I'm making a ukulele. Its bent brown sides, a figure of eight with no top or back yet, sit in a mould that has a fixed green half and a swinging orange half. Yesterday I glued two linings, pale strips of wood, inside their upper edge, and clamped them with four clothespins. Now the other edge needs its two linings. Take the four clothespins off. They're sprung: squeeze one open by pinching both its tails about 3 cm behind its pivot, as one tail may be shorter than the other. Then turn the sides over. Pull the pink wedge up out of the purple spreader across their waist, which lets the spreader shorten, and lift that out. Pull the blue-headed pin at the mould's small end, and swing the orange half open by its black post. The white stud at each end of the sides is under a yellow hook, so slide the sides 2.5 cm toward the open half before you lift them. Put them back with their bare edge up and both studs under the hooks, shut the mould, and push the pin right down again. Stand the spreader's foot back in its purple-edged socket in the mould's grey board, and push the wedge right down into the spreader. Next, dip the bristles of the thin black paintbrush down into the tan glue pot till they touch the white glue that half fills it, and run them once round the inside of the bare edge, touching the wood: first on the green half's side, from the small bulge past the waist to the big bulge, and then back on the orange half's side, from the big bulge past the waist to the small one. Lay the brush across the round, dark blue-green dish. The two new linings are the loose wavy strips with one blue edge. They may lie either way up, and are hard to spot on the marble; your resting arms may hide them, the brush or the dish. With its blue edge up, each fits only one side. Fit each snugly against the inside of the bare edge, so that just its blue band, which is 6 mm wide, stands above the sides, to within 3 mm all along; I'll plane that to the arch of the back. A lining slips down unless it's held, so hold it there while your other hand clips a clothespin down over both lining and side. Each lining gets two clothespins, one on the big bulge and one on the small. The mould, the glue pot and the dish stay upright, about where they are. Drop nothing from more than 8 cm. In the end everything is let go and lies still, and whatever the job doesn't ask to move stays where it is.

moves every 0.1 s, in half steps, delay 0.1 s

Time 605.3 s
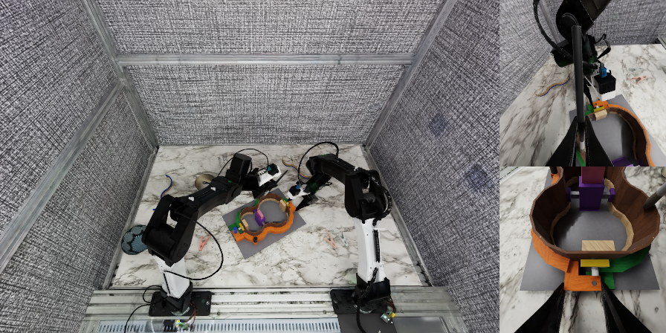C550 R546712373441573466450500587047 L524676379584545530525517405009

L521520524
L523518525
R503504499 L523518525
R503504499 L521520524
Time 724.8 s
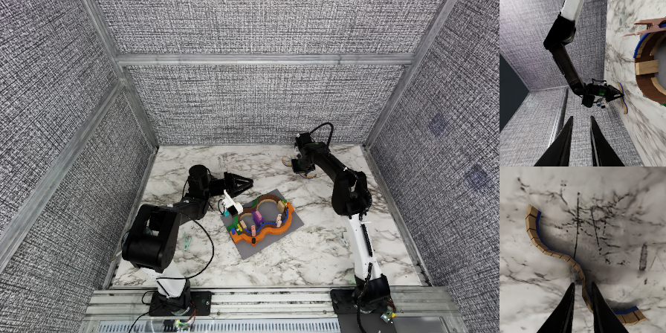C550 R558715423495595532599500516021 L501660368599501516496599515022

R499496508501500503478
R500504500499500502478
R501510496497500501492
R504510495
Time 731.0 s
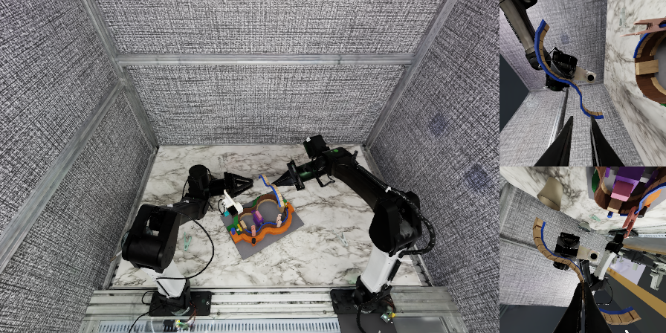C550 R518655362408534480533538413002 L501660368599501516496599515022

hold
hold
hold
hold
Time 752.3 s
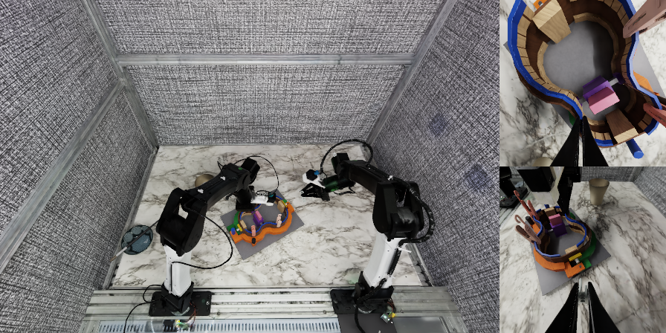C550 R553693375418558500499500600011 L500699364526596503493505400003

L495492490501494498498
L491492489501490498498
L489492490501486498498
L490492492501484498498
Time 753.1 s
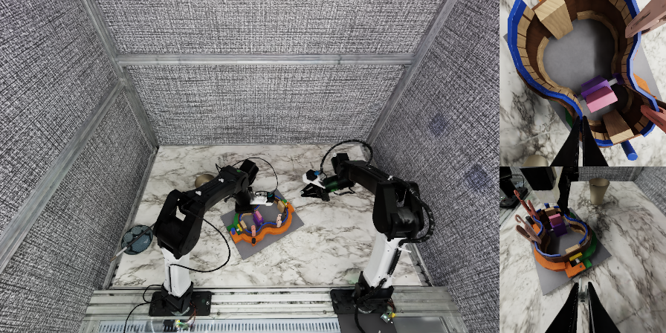C550 R553693375418558499499500600011 L499700363526596505501505400003

L492492493500490500498
L494492492500494500498
L495492490
L494492492
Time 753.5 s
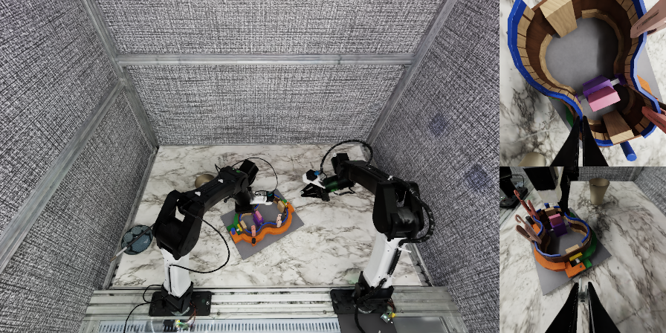C550 R553693375418558499499500600011 L499699363526596506504506400003

L494492492
L494492492
L496494492
L498498493
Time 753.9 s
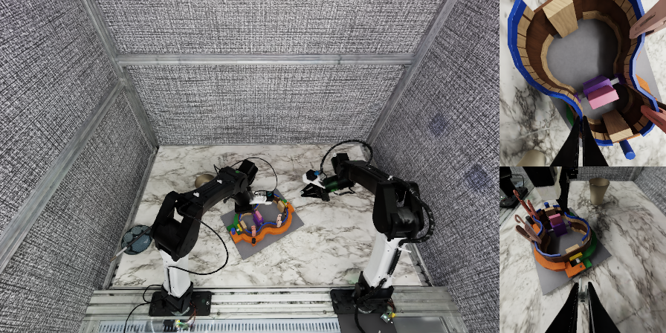C550 R553693375418558499499500600011 L498698363526596508505507400003

L499500496
L499502496
L498502495
L499502496
L499502496
L499502496
L499502496
L499502496
L499500496
L499502497
L497502497
L499502497
L499502496497500503498
L499502496
L499504497494498504498
L496504499494498504498
L496504499494498504498
L496506499494498506498
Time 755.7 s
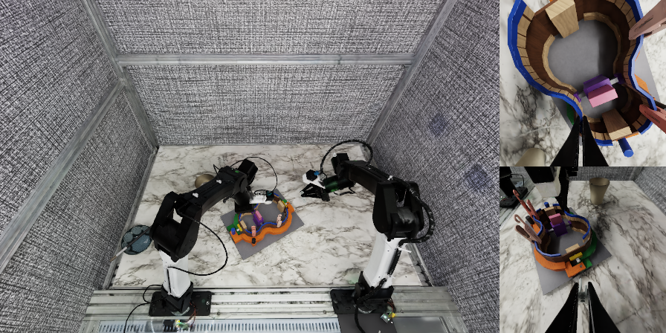C550 R553693375419558499499500600011 L498698363526596508506507400003

L498508499494498506498
L496510499496498507498
L496510499496500507498
L498510499496500505498
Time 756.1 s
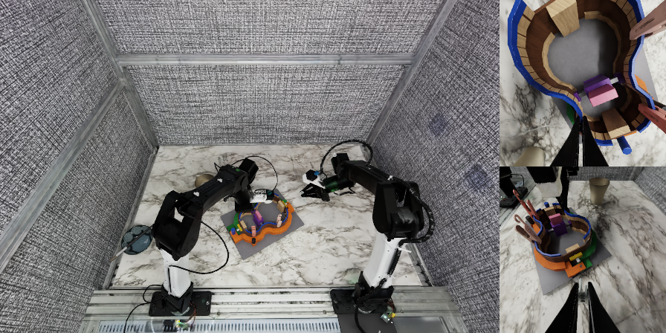C550 R553693375419558499499500600011 L498698363525597507507505400003

L498510499498502506498
L499508497498502506498
L499508497498502506498
L499508497498502506498
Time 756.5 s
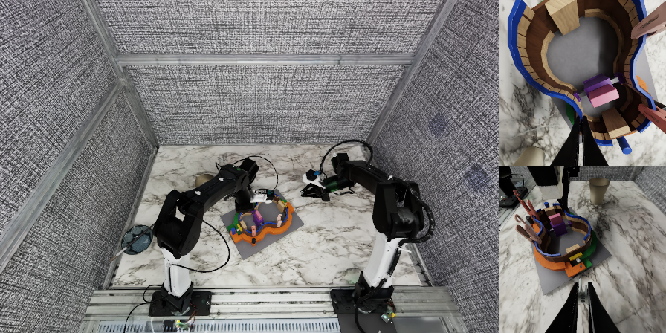C550 R553693375419558499499500600011 L498698363523597505507504400003

L499506497498502506498
L499504497
hold
L498502499497500503498
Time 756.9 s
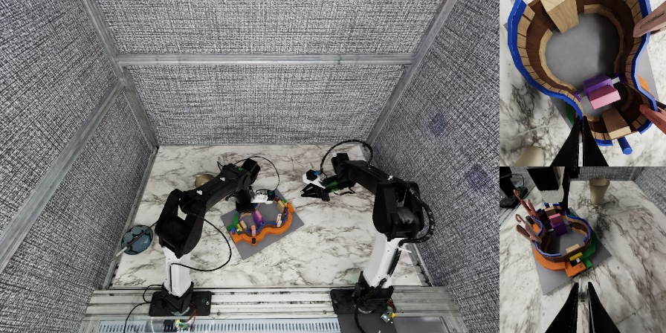C550 R553693375419558499499500600011 L498699363521598505506504400003

hold
hold
hold
hold
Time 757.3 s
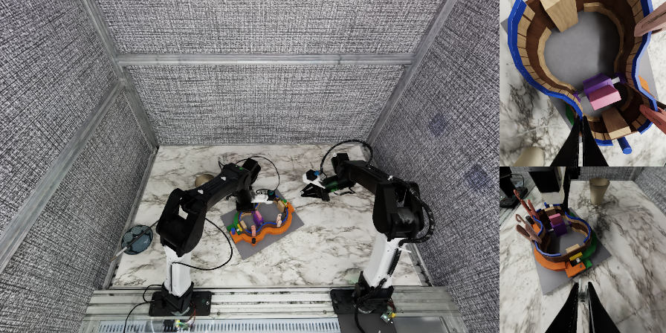C550 R553693375419558499499500600011 L498699363520598504506503400003

hold
hold
L500500500
L501500504499500504498
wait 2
L500498506
L499498508502502501498
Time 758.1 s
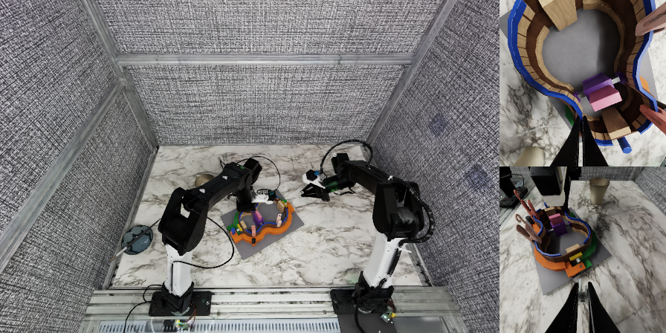C550 R553693375419558499499500600011 L498699363519598502506501400003

L497498508
L497498509
L496498511
L497498514503504499498
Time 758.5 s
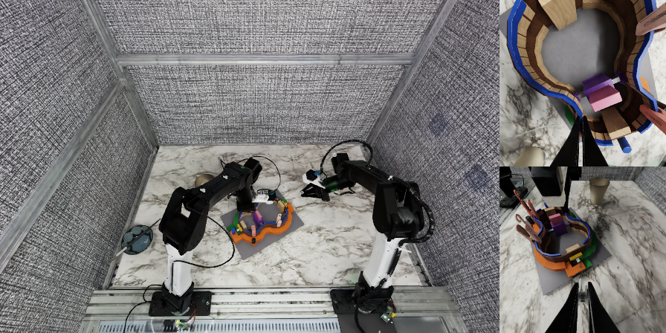C550 R553693375419558499499500600011 L498699363518598502506501400003

L497498514503506499498
L499498515505506498498
L499498515505508498498
L499498516505508498498
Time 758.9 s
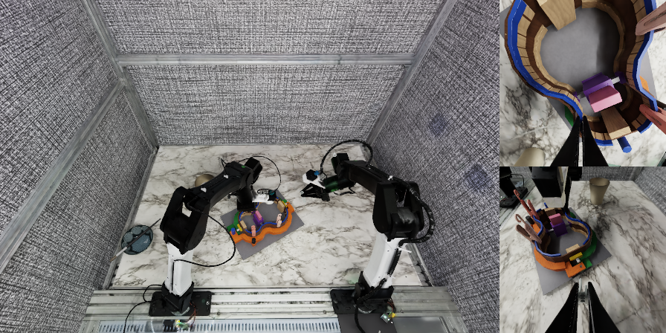C550 R553693375419558499499500600011 L499700363518598501505500400003

L499498516505508498498
L499498516505506498498
L497498516508506496498
L497500516508506496498
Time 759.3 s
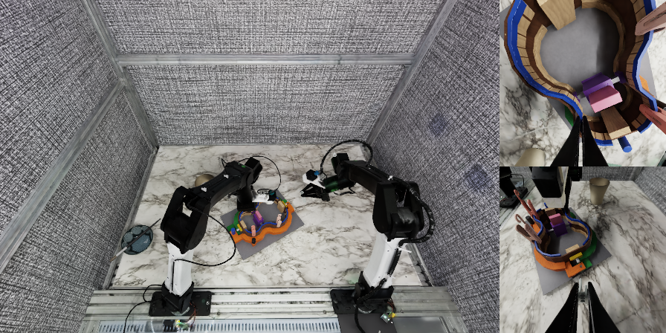C550 R553693375419558499499500600011 L499700363518598500504499400002

L497500514508506496498
L498500512507504498498
L498500512507504498498
L498500512507504498498
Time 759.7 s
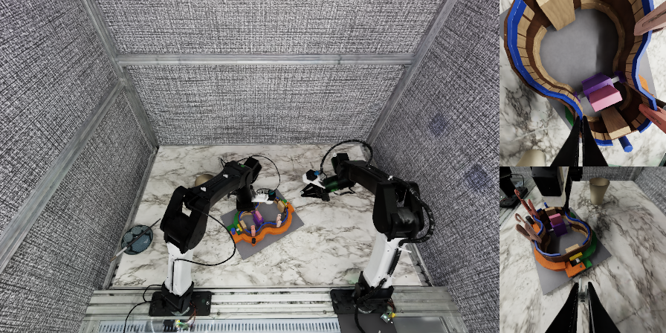C550 R553693375419558499499500600011 L498700363519598499503499400002

L498500512507504498498
L498500512507504498498
L499498510506502500498
L499496508
L500494506
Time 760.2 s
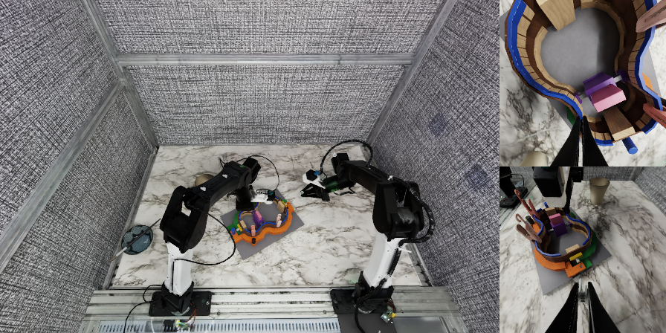C550 R553693375419558499499500600011 L498700364520598500501500400002

L501496504
L501496504
L501496504
L501496504
L501496504
L501496504
L501496504
L499496504
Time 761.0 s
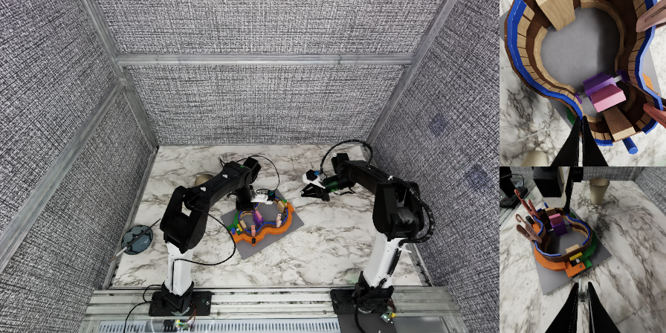C550 R553693375419558499499500600011 L498700364519598501501500400002

L499496504
L499496502
L499496502
L499496502
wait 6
L502496501
L503494499
L503492497
L506492496
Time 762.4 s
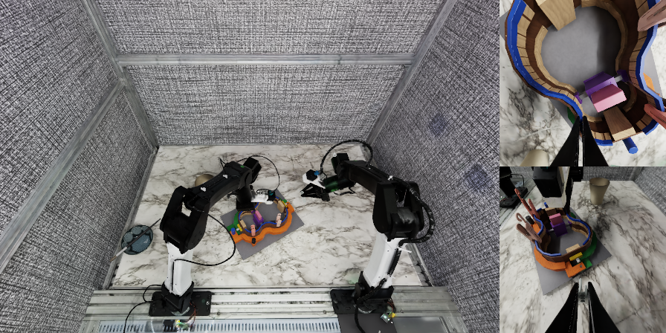C550 R553693375419558499499500600011 L498700364519598501501501400003

L506490496501498496498
L506490494
L506490494
L506490494
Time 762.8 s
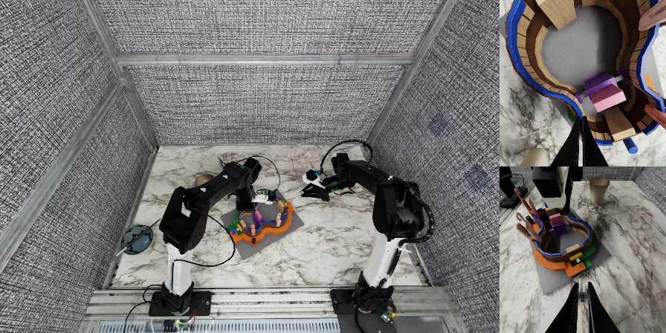C550 R553693375419558499499500600011 L498700364518598503502502400003

L506490494
L510494491496500494498
L509496492496500494498
L508496494496502494498
L505496498
L504496499
L504496501
L503496503
L503496503
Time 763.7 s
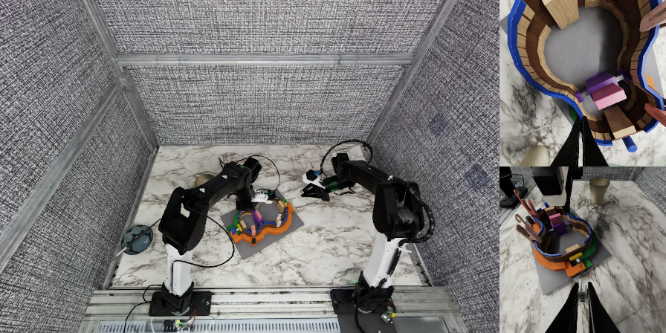C550 R553693375419558499499500600011 L498699364518598504503503400003

L503496503
L503498503
L503500503
L503502503
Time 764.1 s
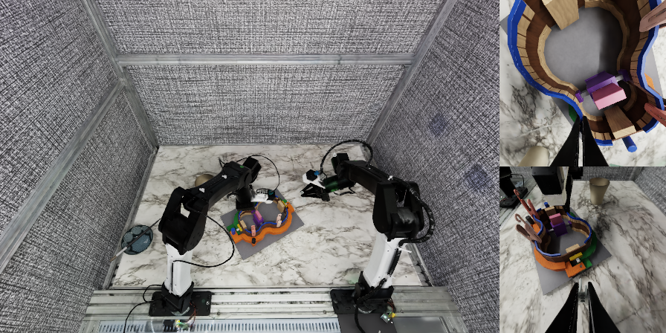C550 R553693375419558499499500600011 L498699364519598503503502400003

L501504503
L501504503
L501504503
L503504503
L503504503
L501504503
L503504503
L501504503
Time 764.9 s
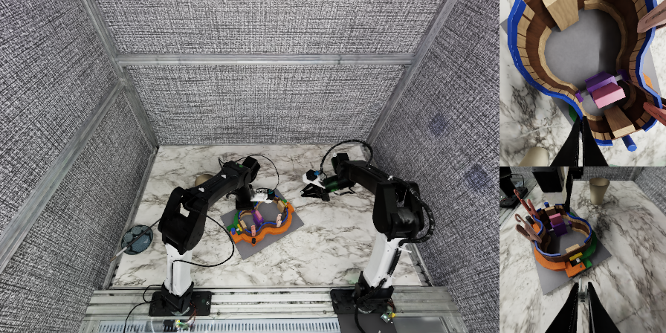C550 R553693375419558499499500600011 L498699364520598502503502400003

L501506503
L502506501
L504506501
L502506501
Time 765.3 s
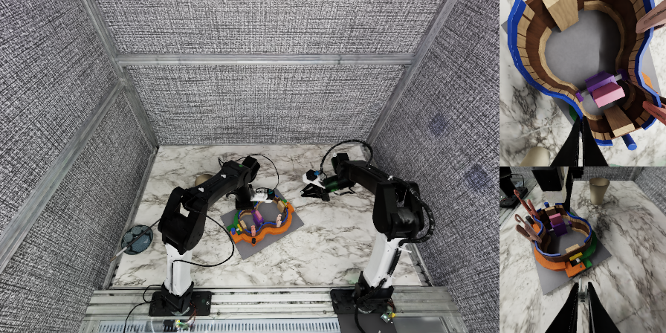C550 R553693375419558499499500600011 L498699365520598502502502400003

L502506501
L502506501
L501506498
L501506498
L501504498
L501504498
L501506498499502502498
L503508499
L501508498
L501508498
L501504498
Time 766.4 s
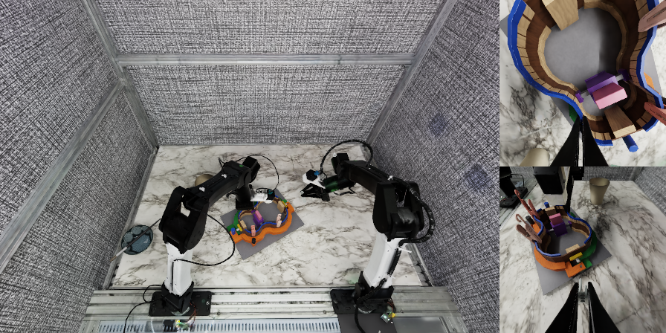C550 R553693375419558499499500600011 L498699365519598502502501400003

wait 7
R467466510501498511490
R434432520503498522490
R415416526502496530490
R402414526502492537490
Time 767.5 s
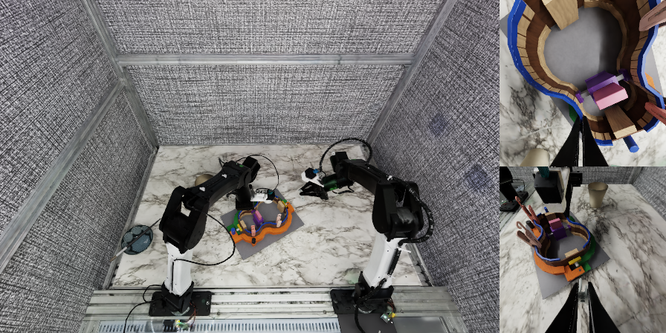C550 R547688376416554499498500600011 L498700365519598502502501400003

R407422523502492539490
R433444522500494532490
R428464518495492532490
R424476518495488532490
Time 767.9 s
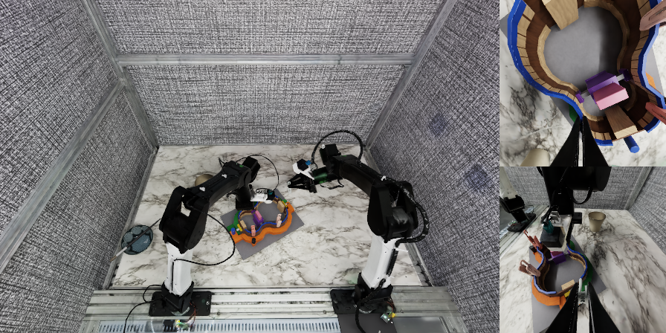C550 R536679378409542496495499600011 L498700365519598502502502400003

R418486516493486532490
R432494515495486526490
R447504513497492520490
R459510514499496515490
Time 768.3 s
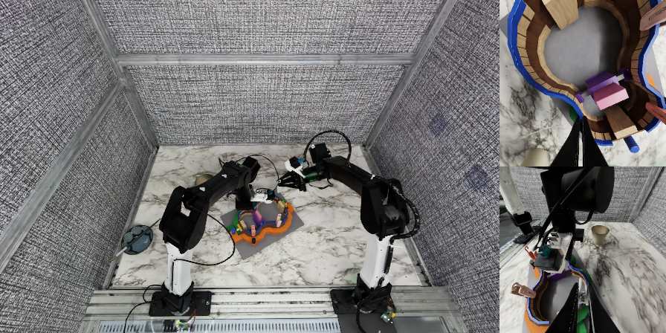C550 R525678378406531489489500599011 L498700365519598502502502400003

R464518511499496510490
R473524505497496508490
R475530504496496505490
R478532503494498504490
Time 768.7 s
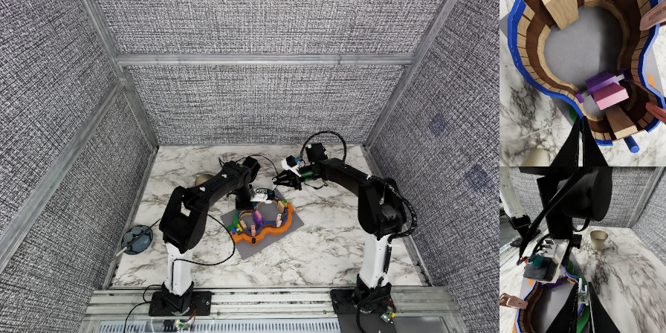C550 R522677379405528490489498599011 L498700365519598502502502400003

R478534501495498502490
R477536500495498502490
R477536500
R478536503
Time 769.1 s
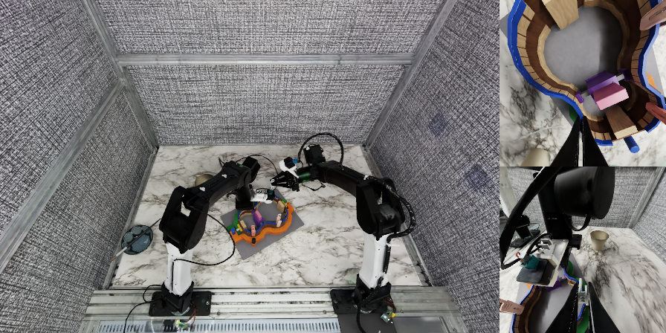C550 R520679379404527489488499599011 L498700365519598502502502400003

R482532502
R486528504
R490526503
R490526503
